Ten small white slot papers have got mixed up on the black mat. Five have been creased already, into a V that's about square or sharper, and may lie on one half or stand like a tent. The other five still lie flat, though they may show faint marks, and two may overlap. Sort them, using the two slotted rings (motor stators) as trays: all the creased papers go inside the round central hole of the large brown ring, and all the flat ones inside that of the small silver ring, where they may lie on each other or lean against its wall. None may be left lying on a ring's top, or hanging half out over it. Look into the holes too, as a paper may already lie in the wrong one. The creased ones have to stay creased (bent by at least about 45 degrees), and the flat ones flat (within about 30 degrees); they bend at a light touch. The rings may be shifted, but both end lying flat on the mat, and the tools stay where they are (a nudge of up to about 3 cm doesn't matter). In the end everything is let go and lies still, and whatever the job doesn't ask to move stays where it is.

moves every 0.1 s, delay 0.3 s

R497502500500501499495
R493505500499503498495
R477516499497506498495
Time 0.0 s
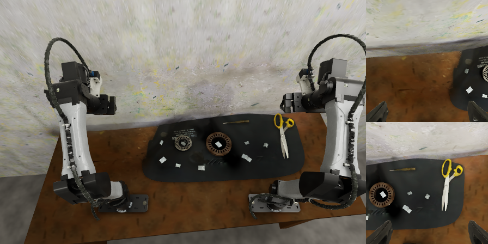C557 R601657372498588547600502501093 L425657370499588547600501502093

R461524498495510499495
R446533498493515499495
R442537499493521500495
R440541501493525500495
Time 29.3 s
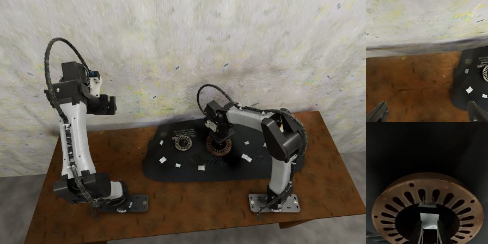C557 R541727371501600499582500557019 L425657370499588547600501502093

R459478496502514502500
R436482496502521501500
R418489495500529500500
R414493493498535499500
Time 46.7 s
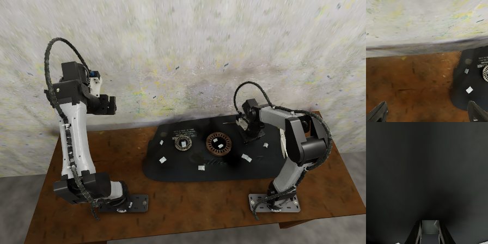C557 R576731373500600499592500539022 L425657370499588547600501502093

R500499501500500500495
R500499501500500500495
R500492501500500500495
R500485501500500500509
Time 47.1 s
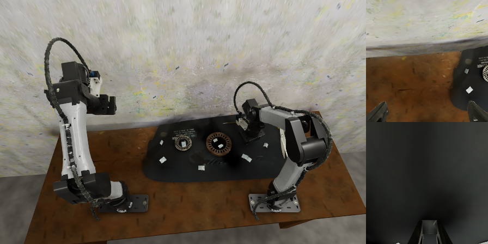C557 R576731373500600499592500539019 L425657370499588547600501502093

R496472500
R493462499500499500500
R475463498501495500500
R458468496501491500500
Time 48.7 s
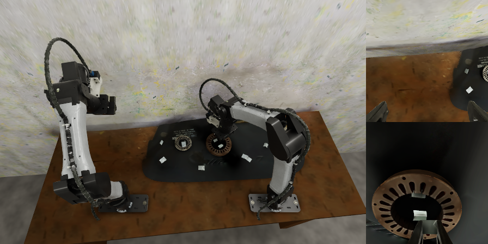C557 R544723374500600499580500559019 L425657370499588547600501502093

R499503497
R500503497
R500503497
R500502498
hold
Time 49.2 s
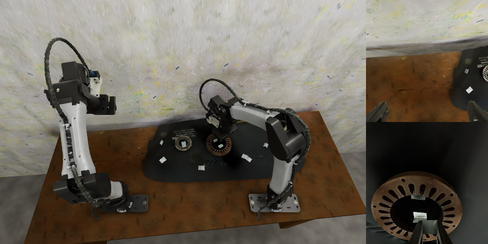C557 R544724374500600500581500559019 L425657370499588547600501502093

hold
hold
R498504499
R498509499
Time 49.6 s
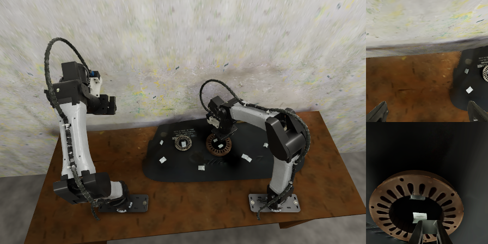C557 R544724374500600499581500558019 L425657370499588547600501502093

R498513499
R499515500
R499510502
R498505502
R498501503501499501514
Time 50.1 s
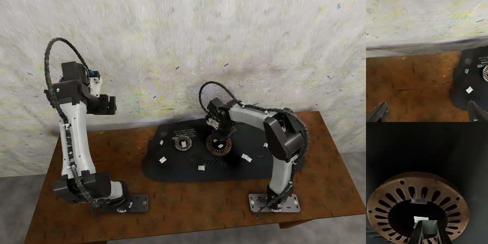C557 R544727373501600499581500559019 L425657370499588547600501502093

R499500502500499501506
R500494501
R500488500
R501476501
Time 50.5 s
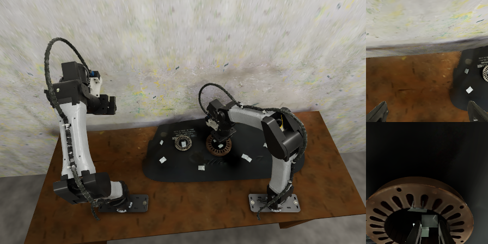C557 R544729373500600499581500559026 L425657370499588547600501502093

R500465502
R508465502501498500500
R517469500501496501500
R542476496501491500513
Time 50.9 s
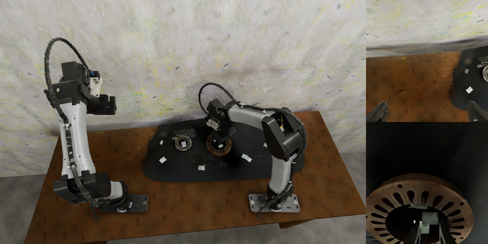C557 R544728373501600498581500559025 L425657370499588547600501502093

R563482496501486501513
R582487494500482500508
R587489495501477501500
R585490496502473501500
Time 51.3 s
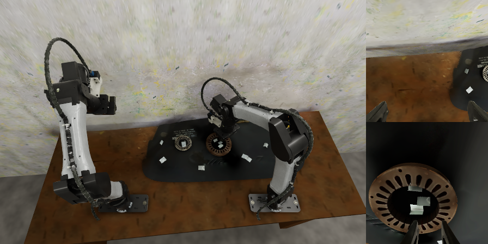C557 R549722373501600498579500561034 L425657370499588547600501502093

R584492496503471501500
R572495498503471501500
R560499499503473500500
R536503500503478500500
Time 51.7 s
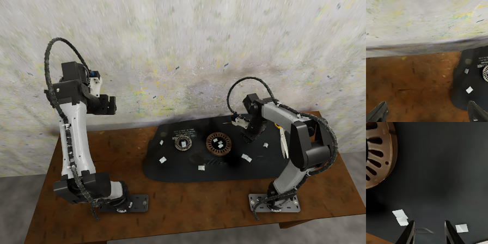C557 R578720370501600497571502570038 L425657370499588547600501502093

R519506500503483500500
R507504501503488500500
R504502502502492500500
R503499502502495500500
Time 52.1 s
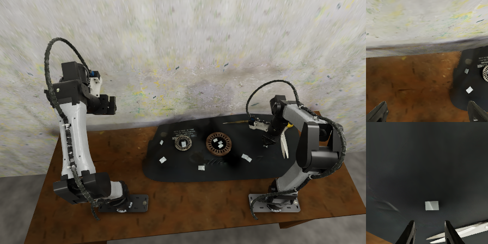C557 R597722369500600497558502581038 L425657370499588547600501502093

R503498501502497500500
R503498500
R503498499
R503497499
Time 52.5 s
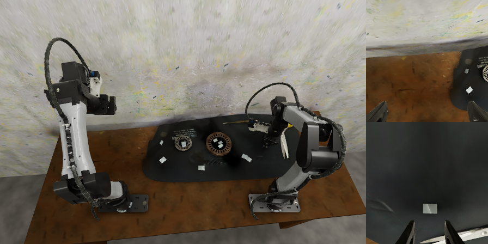C557 R597723370500600499552501586038 L425657370499588547600501502093

R502497499
R501497499
R500497499
R500497500
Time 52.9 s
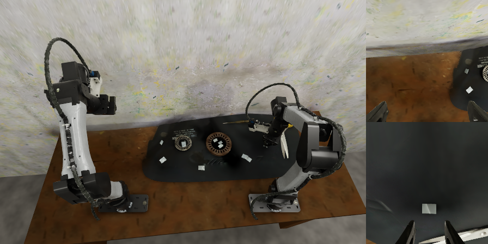C557 R598724370500600499551501586038 L425657370499588547600501502093

R500497500
hold
hold
hold
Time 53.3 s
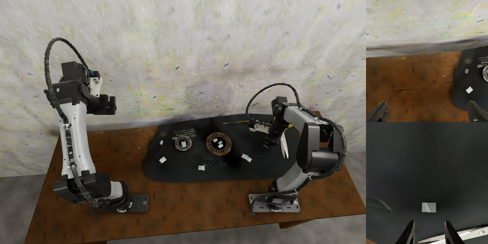C557 R598723370501600500550500587038 L425657370499588547600501502093

R500504499499502500500
R500508498499504500500
R500514498499505500500
R500520498500506500500
R501520501500505500500
R501519503501504500500
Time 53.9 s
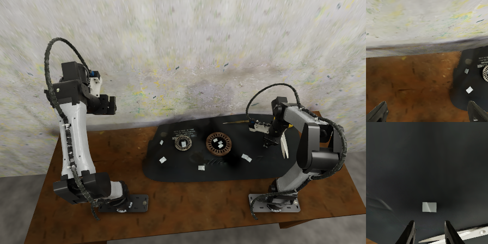C557 R598724369501600499551500586038 L425657370499588547600501502093

R501515505501503500500
R500513504
R500510504
R500509503
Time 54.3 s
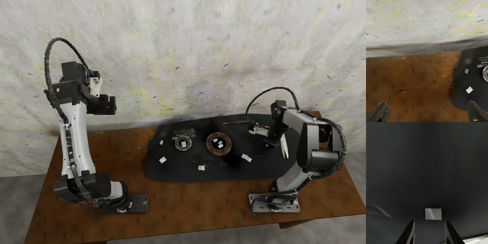C557 R598727368501600500553500585038 L425657370499588547600501502093

R500508501498502500495
R500508501498502500495
R500508500498502500495
R500506501499502500495
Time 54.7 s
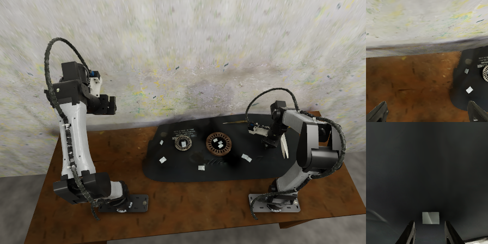C557 R598728369501600501553499585037 L425657370499588547600501502093

R500503501500502500495
R500501501500501500495
R500501500500500500495
R500501499500500500495
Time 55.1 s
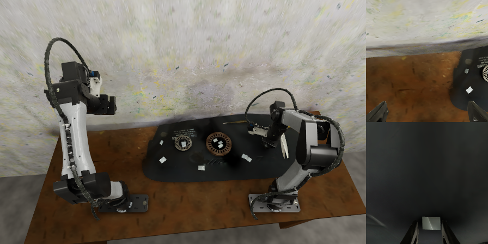C557 R598730369501600500554500584029 L425657370499588547600501502093

R499500500500500500495
R499500499500500500495
R500500499500500500495
R500500499500500500495
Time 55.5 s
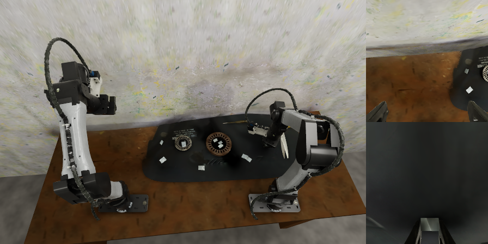C557 R598730369501600500555500583022 L425657370499588547600501502093

R500500499500499500495
R500492499500499500495
R500485499500500500509
R496472499499497500500
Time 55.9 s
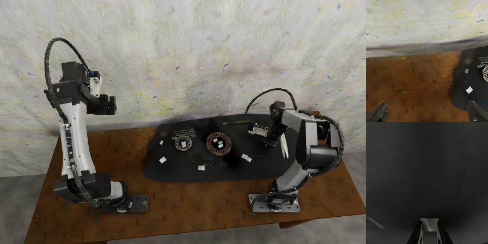C557 R598730369501600500555500583019 L425657370499588547600501502093

R492459500500495500500
R473459502501485500500
R455467499501476500500
R434481493499465500500
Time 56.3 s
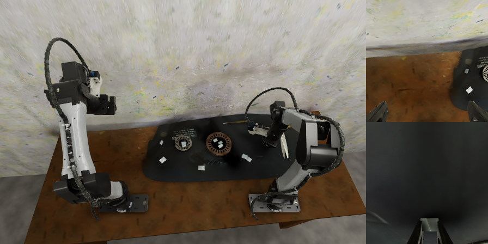C557 R598728368500600498555501583019 L425657370499588547600501502093

R425489492499459500500
R422491496500457500500
R421492499500456500500
R421496500500456500500
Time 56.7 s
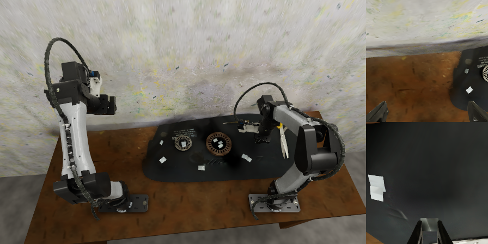C557 R583720369501600499532500595019 L425657370499588547600501502093

R422497499500455500500
R433501498500461500500
R444504499500466500500
R467509499499477499500
